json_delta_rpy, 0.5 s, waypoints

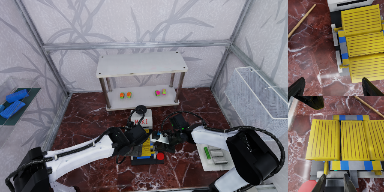R 233 -63 78, 1 73 -68, 100 -1 0, 25. L 213 80 130, 41 -2 -91, -14 -99 -4, 87. Camera -116 22 828, 70 -4 -72, -6 -100 0

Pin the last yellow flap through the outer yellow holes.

{"right": {"position": {"x": -10.5, "y": -4.8, "z": 4.7}, "rotation": {"roll": -12.7, "pitch": 0.5, "yaw": 0.3}, "grip": 0.29}, "left": {"position": {"x": 26.9, "y": 123.3, "z": 43.6}, "rotation": {"roll": -2.5, "pitch": -1.8, "yaw": -19.0}}}
